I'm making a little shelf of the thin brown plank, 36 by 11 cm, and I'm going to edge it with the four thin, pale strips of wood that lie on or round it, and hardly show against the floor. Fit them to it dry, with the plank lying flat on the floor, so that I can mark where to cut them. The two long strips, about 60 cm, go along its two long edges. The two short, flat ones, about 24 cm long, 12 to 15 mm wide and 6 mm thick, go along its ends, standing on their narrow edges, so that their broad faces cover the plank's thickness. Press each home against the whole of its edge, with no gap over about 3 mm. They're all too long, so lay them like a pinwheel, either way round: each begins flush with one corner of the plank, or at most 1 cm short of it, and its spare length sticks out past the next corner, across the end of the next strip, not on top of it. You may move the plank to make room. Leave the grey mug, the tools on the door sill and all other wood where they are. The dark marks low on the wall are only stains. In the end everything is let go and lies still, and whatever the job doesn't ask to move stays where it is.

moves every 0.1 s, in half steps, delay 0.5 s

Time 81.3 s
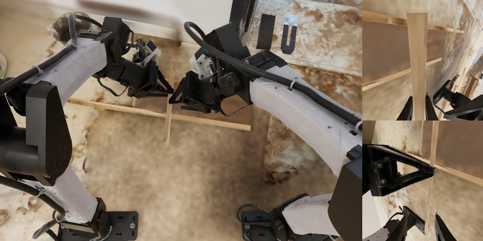C566 R490641322431572508572570497034 L487650335573569496568427495015

R499542488491500493500 L517482496501502494490
R499540488491500493500 L515482496501502494490
R499538488493500493500 L515482496501502494490
R501538488493500493500 L512482497
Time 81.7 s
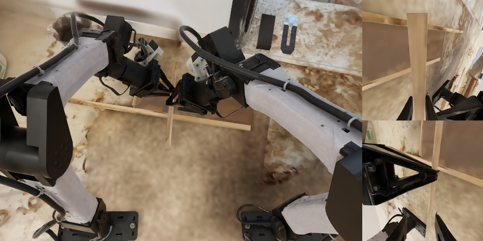C566 R489643322431572508572569496034 L488650335573568495568427496015

R501532490493500493500 L508486499
R501520494 L504488498
R500508498 L502492498
L500492500
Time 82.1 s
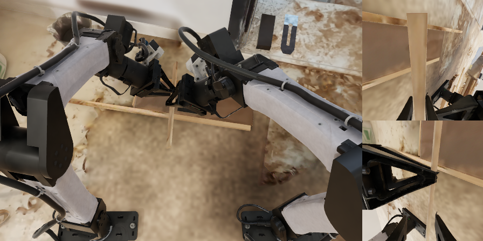C566 R488645321432573507573568495034 L489649334574568495567426496015

L500494500
L500494500
L500496500
hold
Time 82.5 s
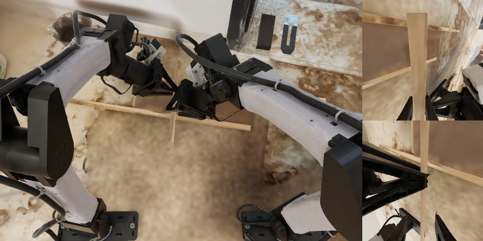C566 R489648320434575505574566493034 L490648334574567494566425496015

hold
hold
hold
R500500500500498500466
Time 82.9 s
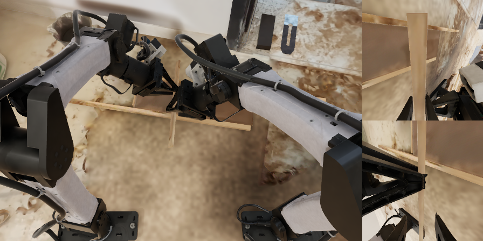C566 R489648320434575505574566493034 L490647334575566495566425495015

R500500500500498500466
R500500500500500500489
hold
hold
hold
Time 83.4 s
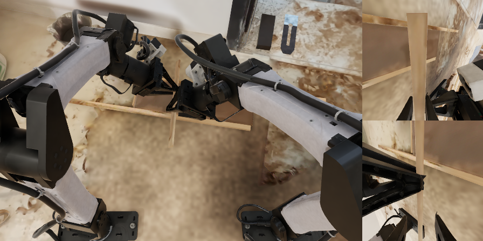C566 R489648320434575505574566493008 L490647334575566495566425495015

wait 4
L500500500500500500532
L498500500500500500532
L498500500500500500523
hold
hold
hold
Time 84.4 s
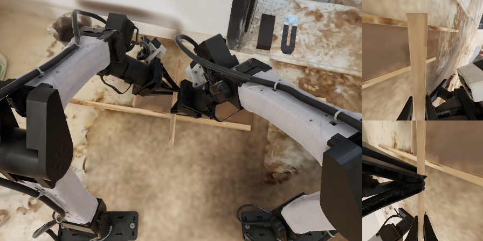C566 R489648320434575505574566494005 L490647334574567495566425495023

L492494501
L486488500
L469472504503500504500
L450458514509498507500
R513504495500500496496 L436454527520496519500
R527510493499500492496 L430460528525494529500
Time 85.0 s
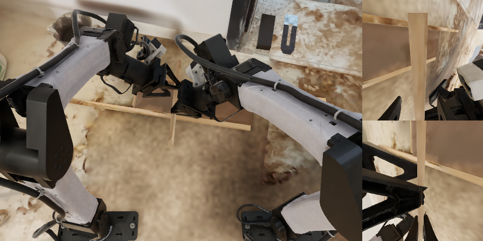C566 R489649321434575505575566493005 L490647334574567494566425495045

R552518488500500482496 L436474527526494537500
R572522486503500476496 L439486525523492541500
R571516492507500477496 L447498522518492536500
R575510495511500477496 L448500518514490536500
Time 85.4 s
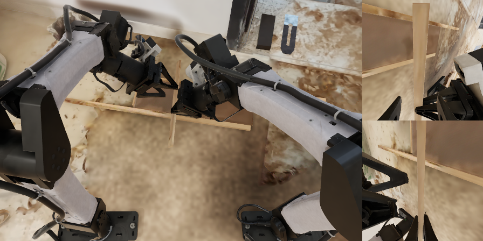C566 R489649320434575505575566493005 L485642333573569495569427498045

R579508493511500475496 L448500518514488538500
R588514490510500471496 L447494520516488538500
R563506497511498479496 L460496515511490529500
R563508497511498477496 L460496515511490529500
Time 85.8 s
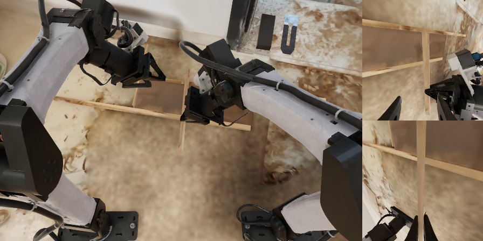C566 R499655316445584500583554488005 L477637336559580506580441491045

R573512493509500475496 L460496515510488531500
R588518488508500471496 L456492517514488536500
R565510496507500479496 L466492514511490527500
R565510496507498477496 L464492516513490530500
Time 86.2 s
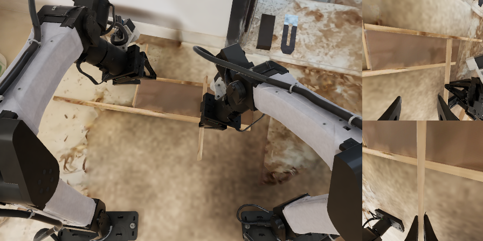C566 R510658314457590500589543487005 L471636337547587514588454491045

R574512491507498475496 L462492518512490532500
R588520486506500468496 L457488519516488536500
R567510492507500477496 L464490518513490528500
R563512495507498477496 L464490518513490528500
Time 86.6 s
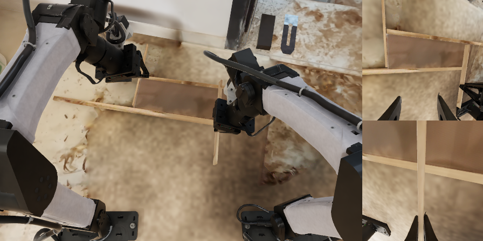C566 R520662311468595499594532486005 L467635338536591519593465492045

R561512495507498479496 L465490520513490526500
R563514491505500476496 L467490520513490526500
R557510493505500478496 L470488519513492524500
R547506498506498483496 L472490515512492522500
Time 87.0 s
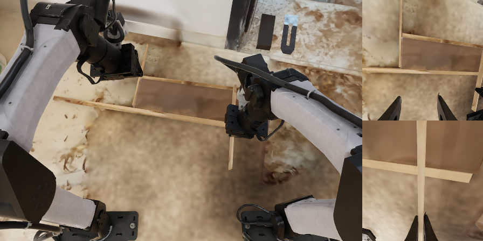C566 R530665309479598499597520485005 L463634339523594525597478494045

R540504499506498487496 L476492515510492519500
R534502500505498489496 L478494514508494517500
R528502503507500489496 L480496512506494515500
R526502503507500491496 L482496512507494513500
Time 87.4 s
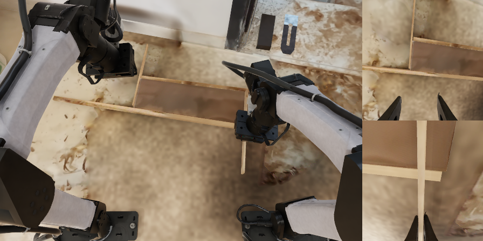C566 R537669307489599497598510484005 L459633340514595529599487496045

R526502505507500491496 L484496512507494513500
R526502505507500491496 L484496512507494513500
R521500507507500493496 L486496512507496513500
R517498506507500495496 L489496511507496511500
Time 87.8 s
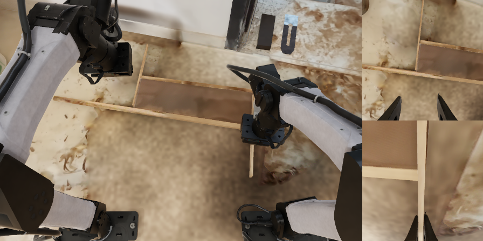C566 R542671305496600496599504485005 L457632341507595532600493497045

R513496508506500497496 L489496511505496509500
R511496509506500497496 L491498509503496506500
R509496509506500497496 L491498509503496506500
R509494509506500497496 L493500507503496504500
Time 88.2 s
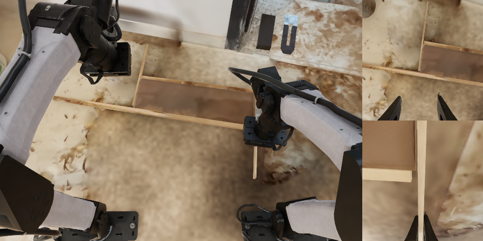C566 R544672305499600496599501485005 L456632341504594533600497498045

R507496509506500499496 L495500505
R507496507506500499496
R503496504
R502496500
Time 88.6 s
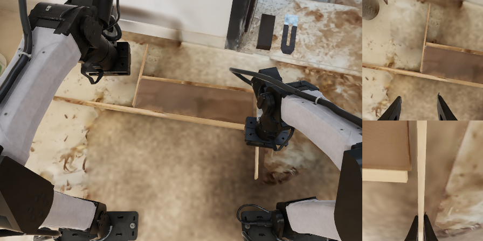C566 R545672305500600496599500485005 L455631342501594535600499499045

hold
hold
hold
hold
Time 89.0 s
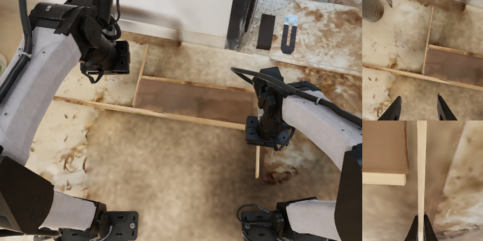C566 R546672306500600498599499484005 L455631342500593536600500500045

R500506502
R500510504
R496518503
R494522501
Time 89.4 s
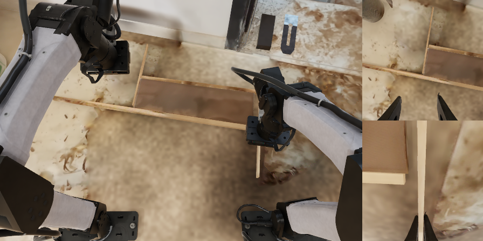C566 R546672306500600499599499485005 L455631342500593536600500500045

R494524499
R490522497494500499496
R486520498
R486518496494502497496
R484516496494502497496
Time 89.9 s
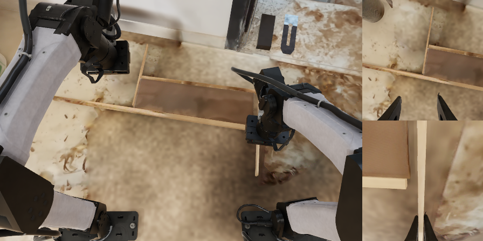C566 R546673307500600502599500485005 L455631342500593536600500500045

R484514496494502499496
R488512497494502499496
R490510497494502499496
R492510497
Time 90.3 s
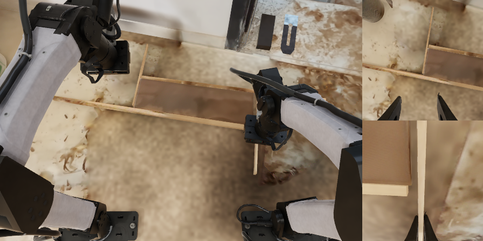C566 R545675308500600503599500485005 L455631342500593536600500500045

R492508497
R492508497
R492508497
R494506499
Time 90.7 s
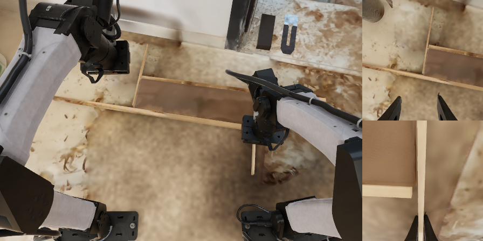C566 R544675308500600502599500485005 L455631342500593536600500500045

R496502502
R498498504
R498498504
R498498504
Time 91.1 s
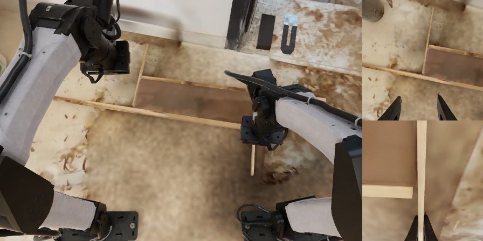C566 R544676308501600500599499484005 L455631342500593536600500500045

R498498504
R500498504
R500498504
R500498504
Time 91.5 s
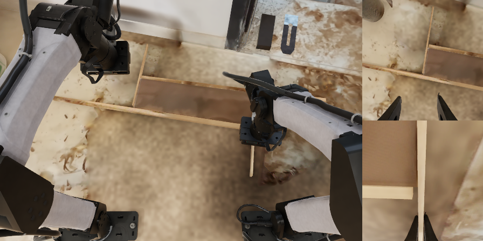C566 R543677308501600500599499484005 L455631342500593535600500500046

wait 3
R500498502500500500540
R500498502500500500540
R500500498500500500526
R500502496
R500502496
R500502496
R500502496
R500502496
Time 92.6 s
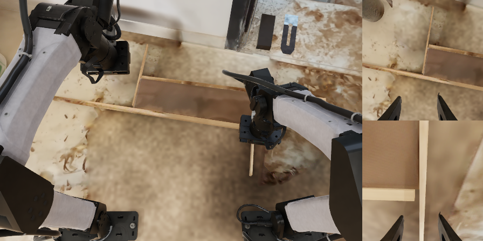C566 R543676309501600500599499484044 L455631342500593535600500500045

R500500496
R500490498504500500500
R500480502508500503500
R499452510518498502500
R498426518528496503500
R502400534534490502500
R506386553538484499500
R513384574541480495500
R520388583541478491500
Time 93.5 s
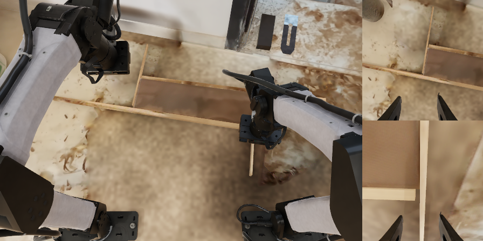C566 R543673309500600505599501484045 L455631342500593535600500500046

R525410574534482488500
R527430562525484489500
R522454537517490490500
R516472520511494493500
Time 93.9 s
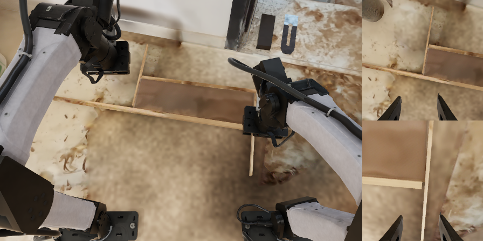C566 R542657317498597523600504492045 L455631342500593535600500500046

R511486509507498495500
R511486509504500497500
R511486509506502497500
R511486509506502497500
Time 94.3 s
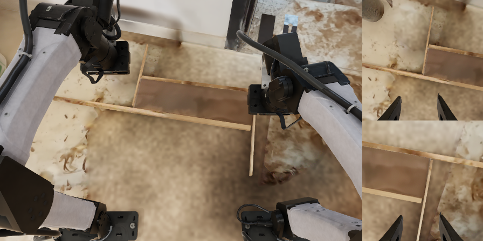C566 R544648325498594534600502500045 L455631342500593535600500500046

R509488509
R505488509
R503490506
R502494502
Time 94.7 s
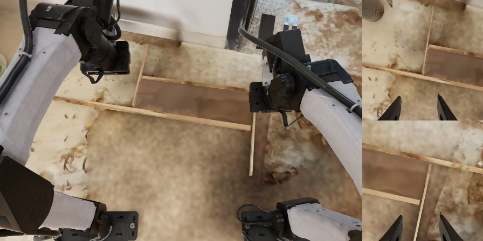C566 R545647325499594534600500501045 L455631342500593535600500500046

R500496502
R500496502
hold
hold
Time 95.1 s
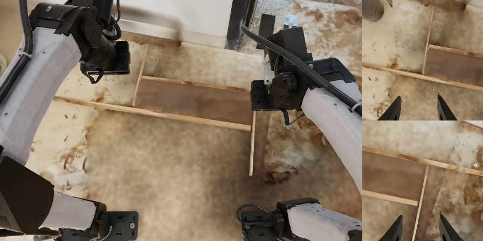C566 R546647326500594535600499501045 L455631342500593535600500500046

hold
hold
hold
hold
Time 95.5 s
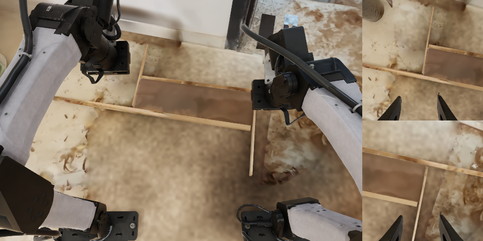C566 R546646326500593536600499501045 L455631342500593535600500500046

hold
hold
hold
hold
